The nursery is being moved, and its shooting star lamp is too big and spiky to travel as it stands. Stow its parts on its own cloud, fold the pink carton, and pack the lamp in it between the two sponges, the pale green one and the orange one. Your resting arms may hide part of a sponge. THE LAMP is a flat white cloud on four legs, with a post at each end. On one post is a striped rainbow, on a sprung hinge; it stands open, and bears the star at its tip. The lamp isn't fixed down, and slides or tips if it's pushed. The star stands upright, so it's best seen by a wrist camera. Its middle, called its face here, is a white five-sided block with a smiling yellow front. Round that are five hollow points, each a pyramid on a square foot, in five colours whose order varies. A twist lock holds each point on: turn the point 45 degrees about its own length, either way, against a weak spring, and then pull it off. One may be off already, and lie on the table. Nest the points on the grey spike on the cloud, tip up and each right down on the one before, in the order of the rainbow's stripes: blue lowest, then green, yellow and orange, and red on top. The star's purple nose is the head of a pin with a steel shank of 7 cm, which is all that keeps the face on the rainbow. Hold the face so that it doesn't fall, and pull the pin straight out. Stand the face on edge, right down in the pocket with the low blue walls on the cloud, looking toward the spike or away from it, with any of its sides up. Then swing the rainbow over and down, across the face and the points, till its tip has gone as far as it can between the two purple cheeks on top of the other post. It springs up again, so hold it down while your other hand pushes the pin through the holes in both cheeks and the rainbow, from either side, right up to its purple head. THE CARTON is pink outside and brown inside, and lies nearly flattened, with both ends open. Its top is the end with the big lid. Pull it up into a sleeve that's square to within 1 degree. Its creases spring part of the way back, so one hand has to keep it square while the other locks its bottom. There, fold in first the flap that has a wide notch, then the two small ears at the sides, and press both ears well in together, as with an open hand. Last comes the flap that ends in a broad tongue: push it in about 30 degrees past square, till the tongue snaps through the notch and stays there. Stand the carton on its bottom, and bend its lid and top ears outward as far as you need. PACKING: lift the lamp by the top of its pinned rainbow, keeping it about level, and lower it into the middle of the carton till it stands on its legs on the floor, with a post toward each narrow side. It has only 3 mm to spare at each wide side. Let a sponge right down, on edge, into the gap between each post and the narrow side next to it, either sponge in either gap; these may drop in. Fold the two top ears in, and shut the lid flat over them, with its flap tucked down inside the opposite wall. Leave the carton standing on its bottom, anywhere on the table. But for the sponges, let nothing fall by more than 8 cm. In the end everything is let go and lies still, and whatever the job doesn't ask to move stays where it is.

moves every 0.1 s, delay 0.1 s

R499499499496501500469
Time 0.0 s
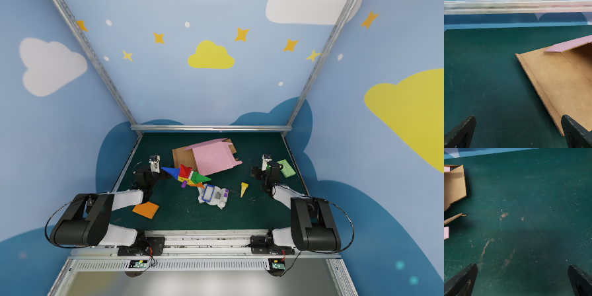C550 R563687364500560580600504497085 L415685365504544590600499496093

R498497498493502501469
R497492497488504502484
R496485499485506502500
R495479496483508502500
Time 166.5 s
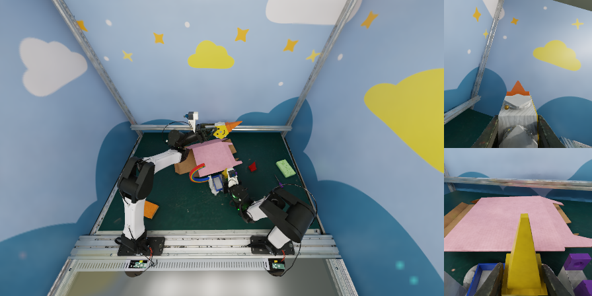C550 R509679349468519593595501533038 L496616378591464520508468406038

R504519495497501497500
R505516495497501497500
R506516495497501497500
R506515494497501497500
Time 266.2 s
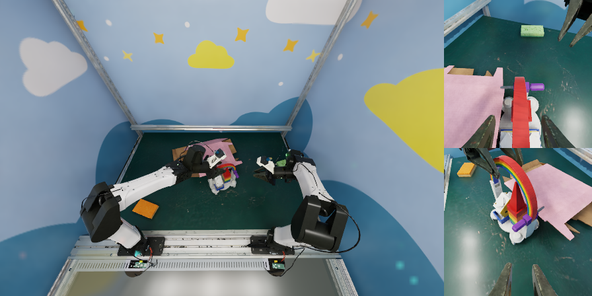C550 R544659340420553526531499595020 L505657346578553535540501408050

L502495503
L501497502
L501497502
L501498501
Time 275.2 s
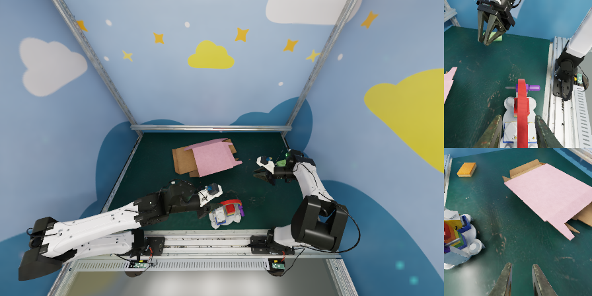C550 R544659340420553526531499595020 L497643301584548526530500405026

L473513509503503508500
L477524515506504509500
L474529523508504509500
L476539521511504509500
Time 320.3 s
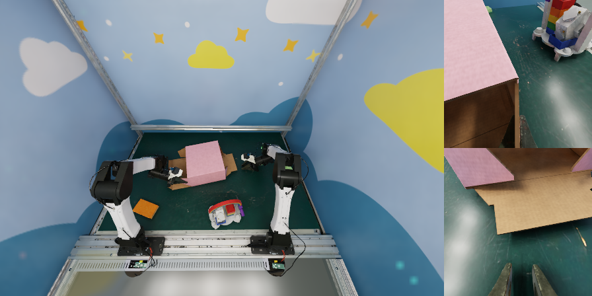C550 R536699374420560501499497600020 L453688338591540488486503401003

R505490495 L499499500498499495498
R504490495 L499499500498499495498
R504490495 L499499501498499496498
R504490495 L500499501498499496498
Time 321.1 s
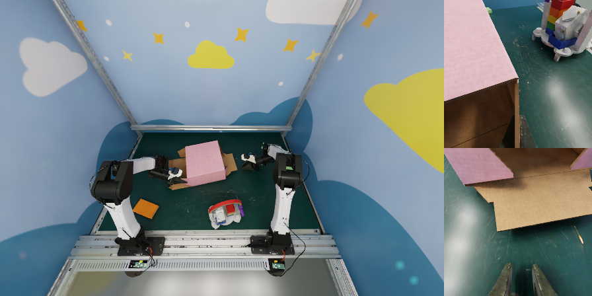C550 R537697374421561502500496600020 L453688338591539488486503401003

R500498496 L500499501498499496498
R500501495 L500499501498499497498
R500502496
R500502496
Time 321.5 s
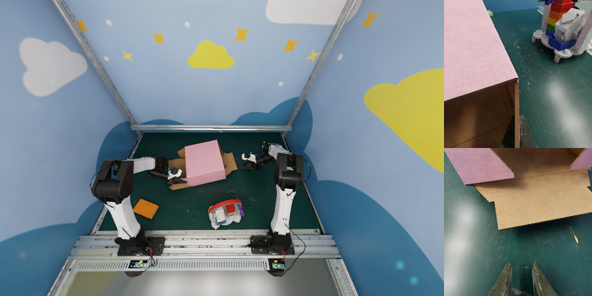C550 R537697374421561502500496600020 L453688339592537488486503401003

R500501497
R500501497
R500501497
R500501497
R500501497
R500501497
R500501497
R500501498
R499501498
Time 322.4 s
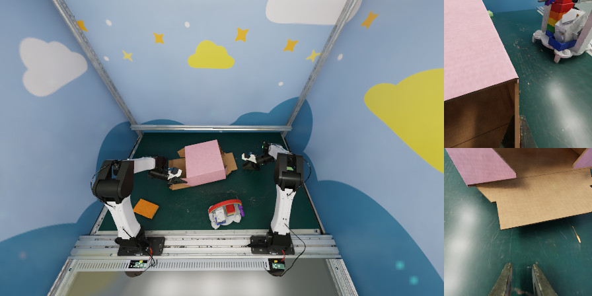C550 R537697373421561502500498600020 L453688339592537488486503401003

hold
hold
hold
hold
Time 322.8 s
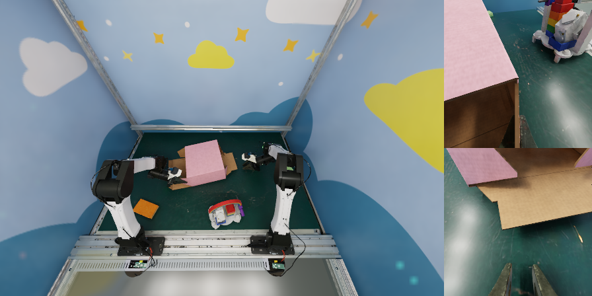C550 R537697373421561501500498600020 L453688339592536488486503401003

R492502503500498501500
R484504505500496501500
R476505504500497501500
R471506502
R469506499
R471503498
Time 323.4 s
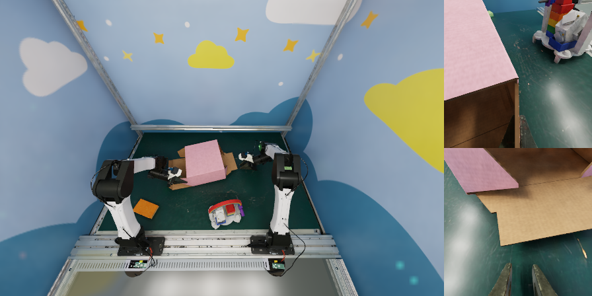C550 R529699371421561498497501600020 L453688339592536488486502401003

R477491501502500503500
R481479505504500505500
R485467506504501508500
R485460504503500511500
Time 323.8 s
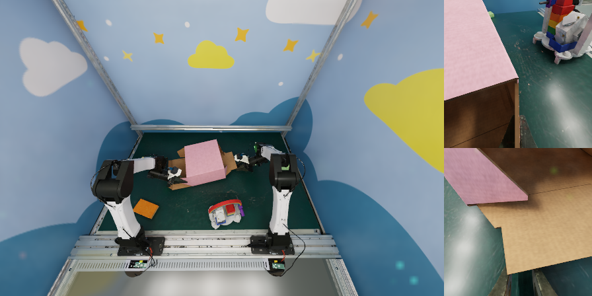C550 R526696371421562498498501600020 L453688339593535489487502401003

R481454502502499514500
R479450501502499515500 L500502499
R474448500502499516500 L500502499
R470447500502499517500 L500502499
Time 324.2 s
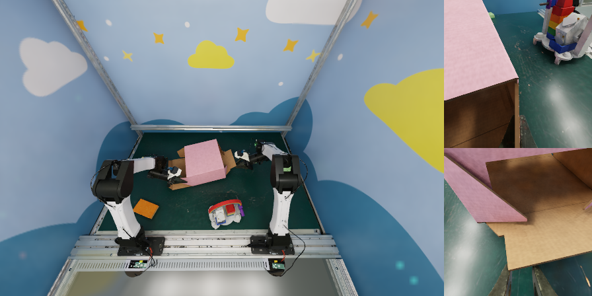C550 R524687371417556499499501600020 L453688339593535489487502401003

R464451499502499518500 L500502499
R460457498502499518500 L500502499
R450461494502498518500 L500505499501501503498
R444464490502496516500 L501506499502502503498
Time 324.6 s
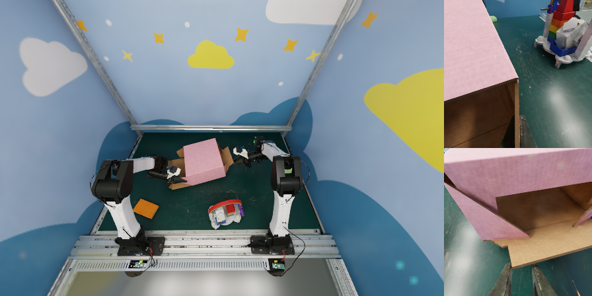C550 R517680370413550501502501600020 L453687339594533490489501401003

R445474491502496513500 L503505499502502503498
R447482493502497511500 L504505499501501502498
R451495494502497510500 L505504500
R454503495503497510500 L505503500
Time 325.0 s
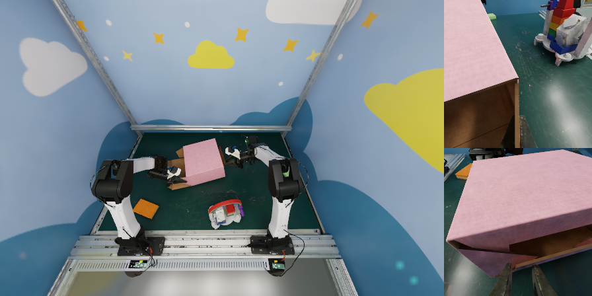C550 R503678367411547501502502600020 L453688339593536489488502401003

R459509496504497509500 L506501500
R462513496504496508500 L507499500
R459509489503494507500 L508499500
R457507481501493505500 L509499500503501499498
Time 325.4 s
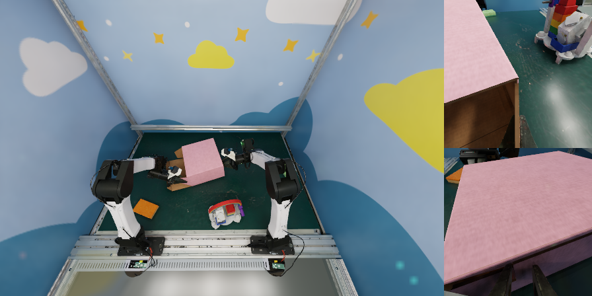C550 R500681369410543507506498600020 L453688339593536489489499401003

R455506474499492504500 L510499500503502499498
R454504467497491504500 L511499500504502499498
R458503466496490504500 L511499501505502498498
R463502466495488505500 L511499501506502498498
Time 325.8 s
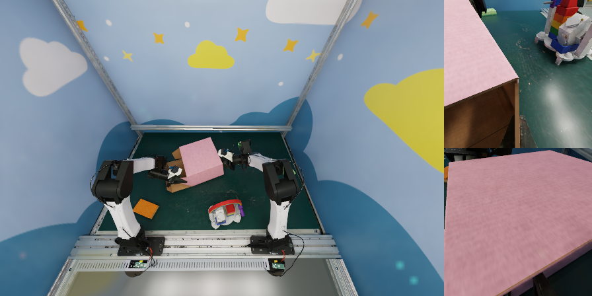C550 R496682370411544512510494599020 L453688339592537489490497401003

R467500468495487506500 L510499501506503498498
R467500467495487506500 L510499501506503498498
R474500470495487505500 L510499501506503499498
R481500472495487505500 L509499501506503501498
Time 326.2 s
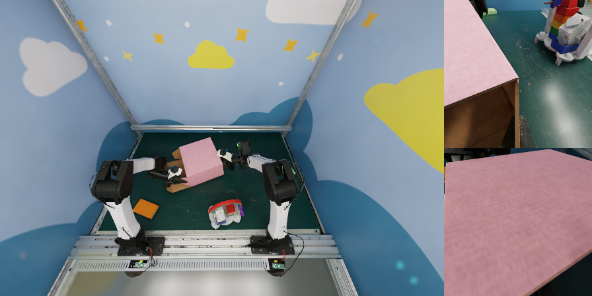C550 R496682370411544513511494599020 L453688339592537490490497401003

R494499476495486504500 L509498501505503502498
R506498481495487503500 L508498501505503503498
R515497486496487504500 L507498502505503503498
R522496493497489504500 L504498504505502504498
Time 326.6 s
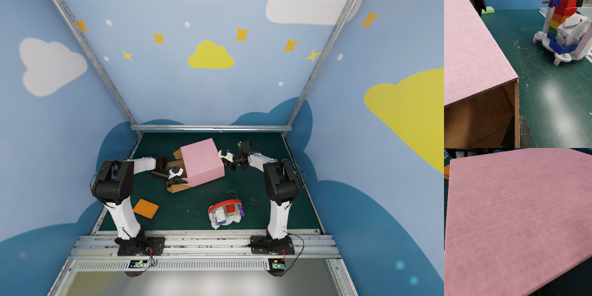C550 R500682367412547507506497600020 L454688338592538487488496401003

R527498500498491504500 L501498505506501505498
R532501504499493503500 L499498505506501506498
R534499505499494503500 L499498504505501507498
R534495507500495502500 L498498504505501507498
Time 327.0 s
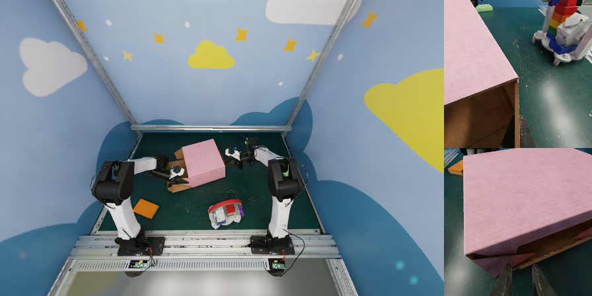C550 R513680370413549503503499600020 L455688338590541487488494401003

R521495504500495503500 L498498504506501506498
R519491504499497502500 L497498504506501505498
R518489504498499502500 L497498504506501504498
R519488508499500501500 L497498504506501504498
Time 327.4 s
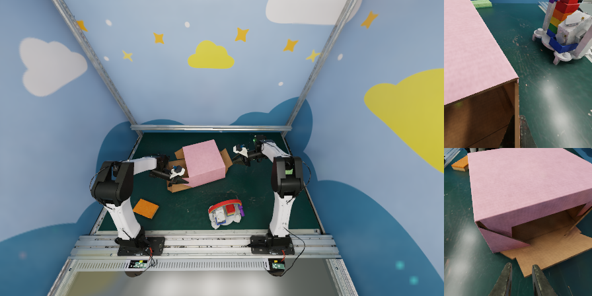C550 R521675372413549503503499600020 L455688338590542486488494401003

R519489509499501501500 L497498504506501504498
R516494508498501501500 L497498504506501503498
R512498506498500500500 L497498504506501503498
R509501506 L497498504506501503498
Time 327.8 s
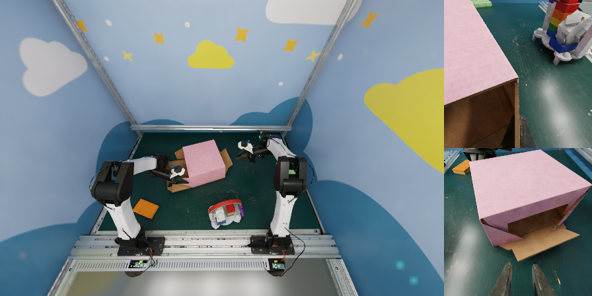C550 R526670374413549505505499600020 L455688338590542486488494401003

R508503507498500500500 L498498504506501503498
R508504507 L498498504506501503498
R508505507499500499500 L498498504506501503498
R507505507 L498499504506501503498
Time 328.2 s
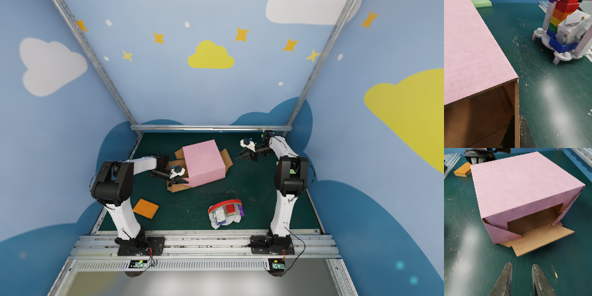C550 R529668374413550505506501600020 L455688338590542486488494401003

R507504508 L498499504506501503498
R505506508500500499500 L498499504505501503498
R504508507 L498500503504501502498
R502510505 L499500503504501502498
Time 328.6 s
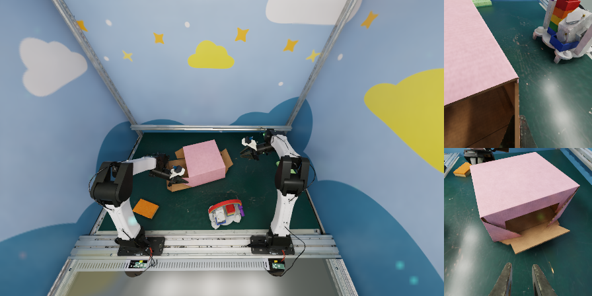C550 R530666375414551506507500600020 L455688338589544487487496401003

R501509505 L499500502503501502498
R501509505 L499500502503500502498
R501509505 L499500502503500502498
R501509505 L499500502503500502498
R501509505 L499500502
R501509505
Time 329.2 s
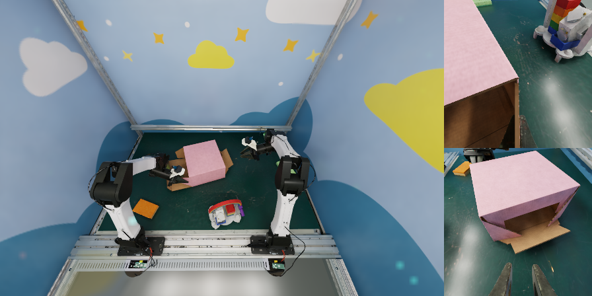C550 R530667375414551506507501600020 L454688339589545488487498401003

R501508505
R501506505
R500502504
R500499503
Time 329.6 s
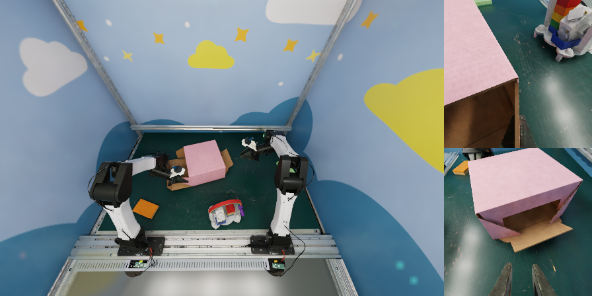C550 R530669376414551505507503600020 L454688339588545488487498401003

R500498503
R500499503
R500499503
R500499503
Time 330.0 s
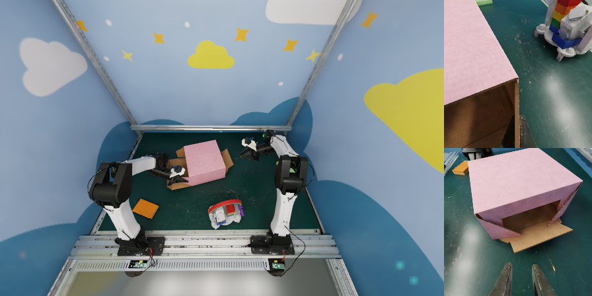C550 R530669376414551505507502600020 L454687339588546489487499401003

R500499503
R500499503
R500499502
R500499502
R500499502
R500499502
R500499502
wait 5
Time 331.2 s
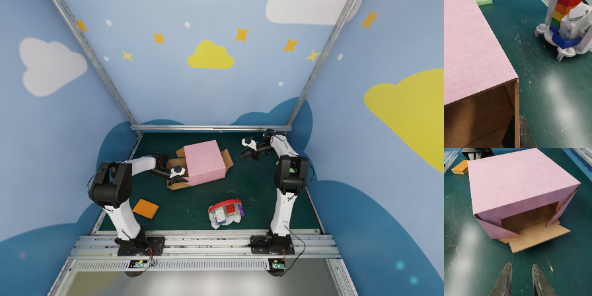C550 R530669376414551505507501600020 L454688339588546489487499401003

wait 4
L499500508
L498500516
L498500524
L497501528
L497502526
